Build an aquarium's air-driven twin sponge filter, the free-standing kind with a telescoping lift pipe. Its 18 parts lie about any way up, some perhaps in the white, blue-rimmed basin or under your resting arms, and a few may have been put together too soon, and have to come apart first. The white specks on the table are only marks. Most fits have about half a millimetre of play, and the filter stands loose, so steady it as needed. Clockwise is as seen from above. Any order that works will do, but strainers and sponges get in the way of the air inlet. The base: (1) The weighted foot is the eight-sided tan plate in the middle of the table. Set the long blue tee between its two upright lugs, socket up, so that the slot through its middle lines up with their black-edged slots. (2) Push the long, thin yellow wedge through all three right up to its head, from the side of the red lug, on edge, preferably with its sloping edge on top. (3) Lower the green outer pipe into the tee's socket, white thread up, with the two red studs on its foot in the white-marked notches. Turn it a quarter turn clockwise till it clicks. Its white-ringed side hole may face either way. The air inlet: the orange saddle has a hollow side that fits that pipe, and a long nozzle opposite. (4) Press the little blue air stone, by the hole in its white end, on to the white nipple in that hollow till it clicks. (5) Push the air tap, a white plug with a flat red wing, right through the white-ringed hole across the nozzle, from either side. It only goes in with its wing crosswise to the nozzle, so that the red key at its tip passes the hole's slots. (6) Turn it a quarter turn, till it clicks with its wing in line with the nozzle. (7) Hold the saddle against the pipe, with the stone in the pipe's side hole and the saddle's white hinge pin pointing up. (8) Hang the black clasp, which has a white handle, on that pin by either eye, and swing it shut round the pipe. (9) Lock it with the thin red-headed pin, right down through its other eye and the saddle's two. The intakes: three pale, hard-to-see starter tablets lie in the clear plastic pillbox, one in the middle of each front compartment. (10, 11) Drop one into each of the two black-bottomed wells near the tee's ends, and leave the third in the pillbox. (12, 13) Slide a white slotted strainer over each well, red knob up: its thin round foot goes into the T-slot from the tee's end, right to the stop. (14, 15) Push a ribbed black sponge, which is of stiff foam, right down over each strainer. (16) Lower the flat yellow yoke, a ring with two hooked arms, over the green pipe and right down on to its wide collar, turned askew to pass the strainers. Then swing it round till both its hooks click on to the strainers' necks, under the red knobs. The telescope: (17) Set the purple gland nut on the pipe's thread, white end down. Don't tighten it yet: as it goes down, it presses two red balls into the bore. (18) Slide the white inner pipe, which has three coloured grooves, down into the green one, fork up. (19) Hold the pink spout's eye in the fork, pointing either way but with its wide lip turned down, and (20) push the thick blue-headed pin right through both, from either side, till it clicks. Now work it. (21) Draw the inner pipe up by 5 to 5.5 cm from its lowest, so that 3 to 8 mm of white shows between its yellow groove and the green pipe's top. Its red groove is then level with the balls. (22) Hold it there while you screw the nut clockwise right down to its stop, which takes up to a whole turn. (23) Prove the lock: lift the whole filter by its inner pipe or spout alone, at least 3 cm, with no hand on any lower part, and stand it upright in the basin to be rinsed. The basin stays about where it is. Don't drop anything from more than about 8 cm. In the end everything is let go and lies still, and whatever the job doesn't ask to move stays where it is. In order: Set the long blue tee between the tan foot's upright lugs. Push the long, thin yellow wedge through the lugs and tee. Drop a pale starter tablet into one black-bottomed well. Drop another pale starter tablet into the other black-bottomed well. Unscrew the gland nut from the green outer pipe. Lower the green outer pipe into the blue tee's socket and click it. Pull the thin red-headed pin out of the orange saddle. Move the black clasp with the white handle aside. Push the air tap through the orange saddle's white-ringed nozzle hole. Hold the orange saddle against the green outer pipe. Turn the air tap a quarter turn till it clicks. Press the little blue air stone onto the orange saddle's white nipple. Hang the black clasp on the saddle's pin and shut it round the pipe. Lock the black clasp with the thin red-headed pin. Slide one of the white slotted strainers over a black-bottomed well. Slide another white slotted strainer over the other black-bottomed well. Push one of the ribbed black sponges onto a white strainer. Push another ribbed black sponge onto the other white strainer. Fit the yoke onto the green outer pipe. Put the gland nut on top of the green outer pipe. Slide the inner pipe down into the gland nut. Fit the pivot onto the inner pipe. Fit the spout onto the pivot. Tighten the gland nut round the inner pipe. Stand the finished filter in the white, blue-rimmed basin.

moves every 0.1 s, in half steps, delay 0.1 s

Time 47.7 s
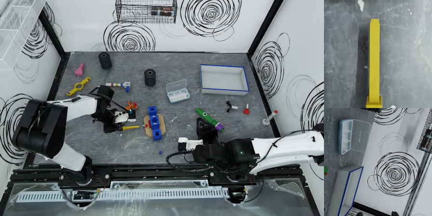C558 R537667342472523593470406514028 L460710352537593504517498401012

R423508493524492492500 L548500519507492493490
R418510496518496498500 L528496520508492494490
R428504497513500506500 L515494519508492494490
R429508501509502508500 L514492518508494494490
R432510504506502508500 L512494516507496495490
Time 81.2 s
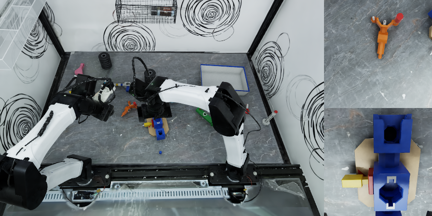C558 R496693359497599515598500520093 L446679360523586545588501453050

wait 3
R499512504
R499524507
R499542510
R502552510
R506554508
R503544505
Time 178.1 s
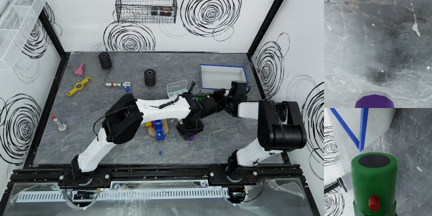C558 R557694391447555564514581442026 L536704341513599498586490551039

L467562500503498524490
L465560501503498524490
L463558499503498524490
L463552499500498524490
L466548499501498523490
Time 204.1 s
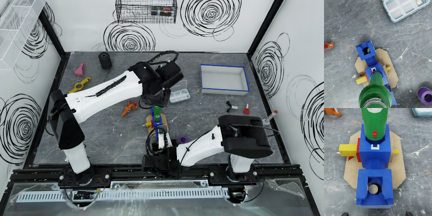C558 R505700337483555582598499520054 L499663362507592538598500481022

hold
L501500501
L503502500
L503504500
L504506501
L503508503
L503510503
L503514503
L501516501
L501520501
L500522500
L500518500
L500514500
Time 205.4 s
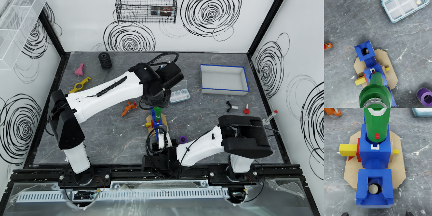C558 R505700337483555582598499520054 L499664362508592539598500481022

L499512499
L499512499
L499512499
L499512499
L499512499
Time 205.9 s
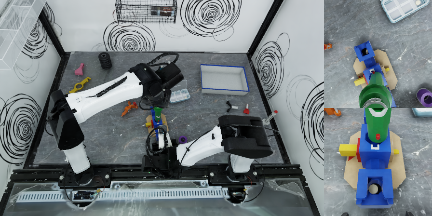C558 R505700337483555582598499520054 L499664362508592539598500481022

L500512500
L500512500
L500510500
L500510500
L500512500
L500512500
L500510500
L499510501
L497508503
L497506503
L497506503
L499508501
L499512501
L499518499495500503490
L497524497493500505490
L497528495492502506490
L497528495492502506490
L497528495492502506490
L497520497493500505490
L500512500496500502490
L500514500
L500514500
L500514500
L500514500
L500514500
L500514500
L500514500
L500514500
L500514500
L500514500
L500514500
L500514500
L500514500
L500506500
L500496500499500501490
L500494500
L497490500496502502490
L497490500
L497490500
L497490500
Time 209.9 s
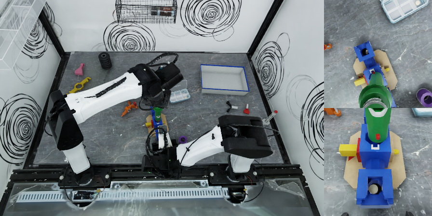C558 R505700337483555582598499520054 L499664362508592539598500481022

L497490500
L497490500
L497490500
L496490499
L497490497
L500492500
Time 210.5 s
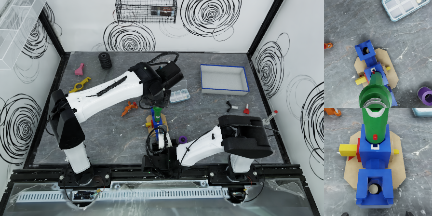C558 R505700337483555582598499520054 L498664362507593537598501480022

L503492500
L503494503
L503494503
L501496501
L501496501
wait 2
R526494491494500495500
R553488483487502488500
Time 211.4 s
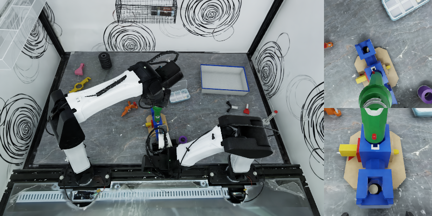C558 R505700337483555582598499521054 L499664362507593537598500480022

R575476473480504490500
R590474465473506492500
R600476461470506492500
R581492470475506489500
R579490472468508493493
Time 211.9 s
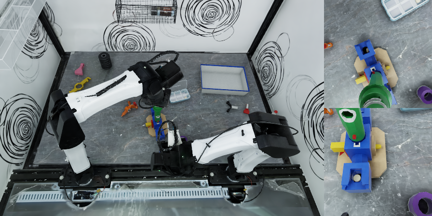C558 R514691333483564575598505519054 L499664362508592537598500480022

R582488471460510499493
R581476470452510511492
R575474473448510516500
R564488477450506514495
R551500476448502513500
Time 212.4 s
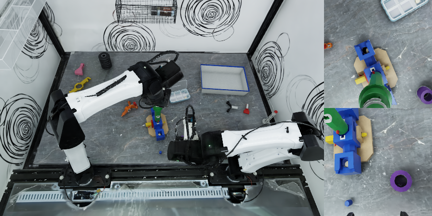C558 R526682329475578558597524509043 L499664362508592537598500480022

R538504478448496516495
R530504479450492520500
R516506482452488527494
R505506483454482531500
R490506491458480535495
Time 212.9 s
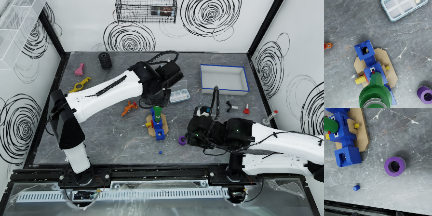C558 R533679331462585537590543494035 L499663362508592537598500480022

R474502496463476542500
R461500505471474547500
R451498515477472552500
R439500529485470556500
R429498541492470560500
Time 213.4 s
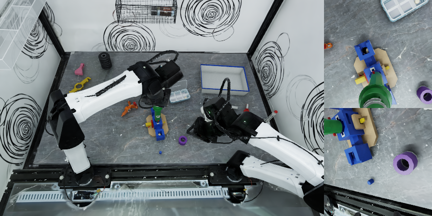C558 R532680336441578522577562485032 L499663362508592538598500480022

R420510547497472557500
R416512551502474555500
R427502545508478548500
R431504541508482539500
R438508536506486532500
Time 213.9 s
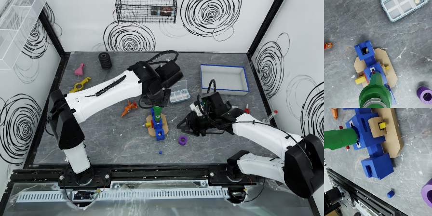C558 R521688345424564511562577486032 L499663362508592538598500480022

R449516527501490525500
R459518519498492520500
R463512515500494518500
R464510513498494517500
R469510507498494514500
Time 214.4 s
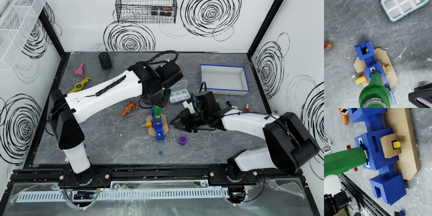C558 R515693351419558509557581485032 L499663362508592538598500480022

R472506502498492514500
R473504500499492513500
R474504499498492511500
R474506499498492509500
R476504500498492509500
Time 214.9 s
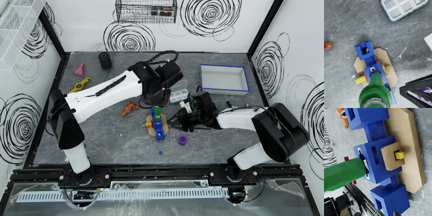C558 R512695353418556508555582484032 L499663362508592537598500480022

R479500500499494510500
R480492501501494511500
R482488500502494510500
R484490497500492508500
R485492492499492507500
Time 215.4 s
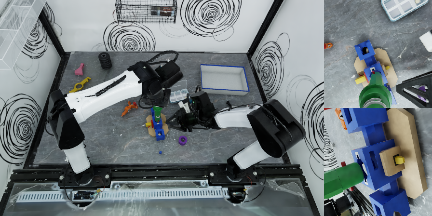C558 R511697353417556508554582484032 L499663362508592537598500480022

R487494494499492507500
R488494495499494507500
R491494498500496506500
R494494500
R497496500
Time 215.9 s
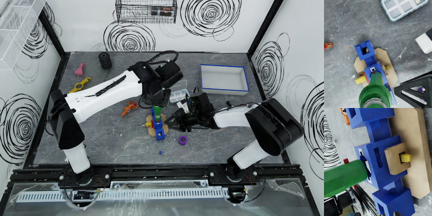C558 R509696352415553505552584485032 L499663362508592538598500480022

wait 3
L499500501
L500500503499502501490
L500502503499504501490
L500504506497506503490
L500506506497506503490
L502508504
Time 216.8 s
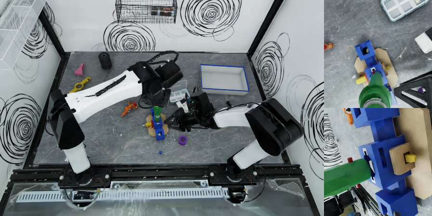C558 R509696353415552505551585485032 L498663362508592538598500478022

L503512503
L504514501
L504518501
L504518501
L504514501
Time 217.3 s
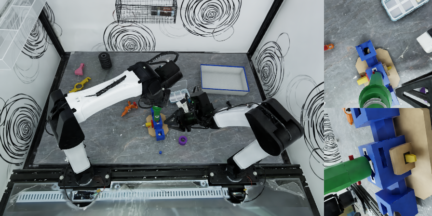C558 R509696353415552505551585485032 L498664362507592537597501478022

L506510503
L506512503
L506510503
L506510503
L506510503
L503510503
L503510503
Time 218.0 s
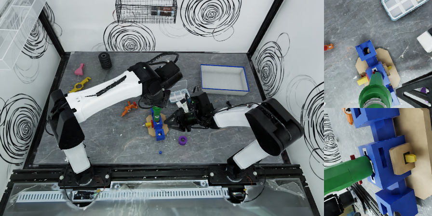C558 R509696353415553505551585485032 L498664362508592537597501477022

L504510501
L504510501
L504510501
L504510501
L504510501
L504508501
L503506500
L504506498
L505504497
L507508495
L507510495
L507516493
L505522491495500503490
L504526490493500505490
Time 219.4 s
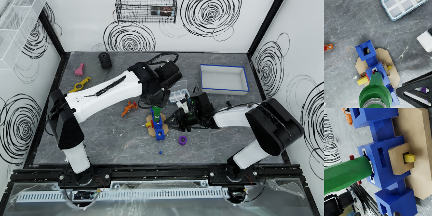C558 R509696353415553505552584485032 L498664362508592537597501477022

L505526491493500505490
L505526491493500505490
L507518493495500503490
L508512497497500500490
L508512497
L510512495
L510512495
L510512495
L508512497
L508512497
L508512497
L508512497
L506512500
L506512500
L506512500
L506512500
L506512500
L506512500
L504512498
L506512500
L503502500
L503492500
L504490501500498500490
L506488500
L504488498
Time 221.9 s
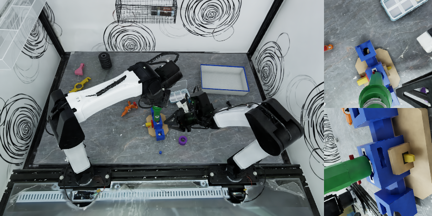C558 R509696353415553505552584485032 L499665363508593537597501477022

L501484499
L497476497
L497472497
L497472497
L497472497
L496474496
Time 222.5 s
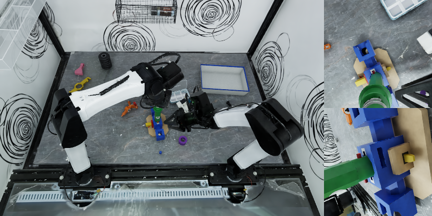C558 R509696353415553505552584485032 L499666363507593536597501478022

L497478497
L497484497
L497486497
L494490497
L493490499
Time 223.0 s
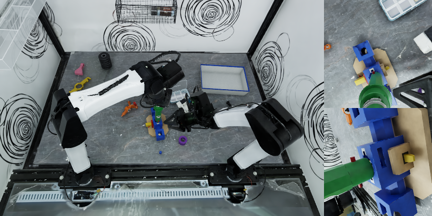C558 R509696353415553505552584485032 L500664362508593536597501477022

L494492500
L496494502
hold
hold
hold
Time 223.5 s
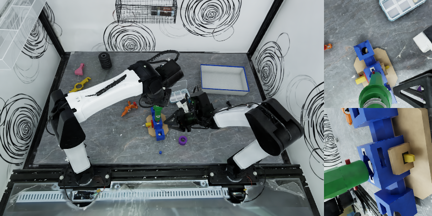C558 R509696353415553505552584485032 L499663362508592537597501477022

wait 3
L500504500
L500504500
L501506501
L501510501
L501512501
L503514500
L501518499
L500520500
L500518500
L501512501
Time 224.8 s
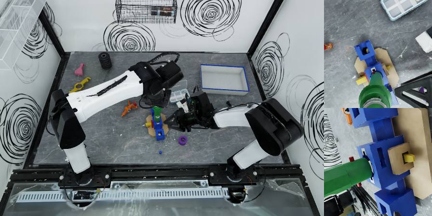C558 R509696353415553505552584485032 L499664362507593537597501477022

L503508500
L503508500
L500506500
L500506500
hold
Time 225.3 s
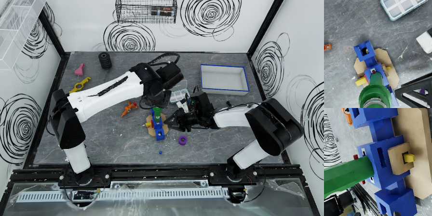C558 R509696353415553505552584485032 L499666362507593537597501478022

hold
hold
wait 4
L499506501
L497512503
L497520503
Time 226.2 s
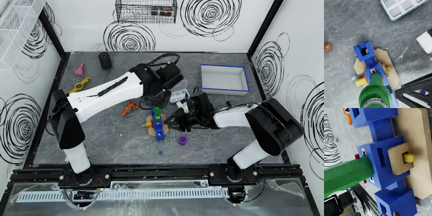C558 R509696353415553505552584485032 L499666362508592537597501478022

L500526503
L499528499
L497528497496500502490
L498536496492500506490
L497542495489502509490
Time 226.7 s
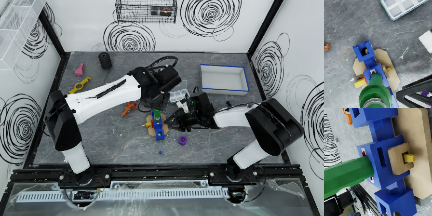C558 R509696353415553505552584485032 L498669362509592538597500478022

L497540495489502509490
L497538495489502509490
L497534495489502509490
L499522499493500507490
L503512503497500503490
L503512503
L503512503
L503512503
L503512503
L503512503
L503512503
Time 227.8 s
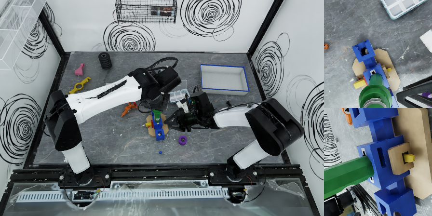C558 R509696353415553505552584485032 L498670362509592538597500478022

L501508501
hold
hold
hold
R522510487497504489500
R544518475492508479500
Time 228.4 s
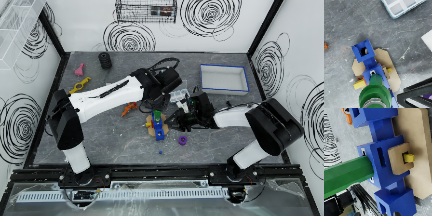C558 R509696352416553505552584485032 L499671362508592538597501478022

R564518458494510465500
R577510453501510457500
R569510459502508462500
R567514458506508454505
R570518458510508447505
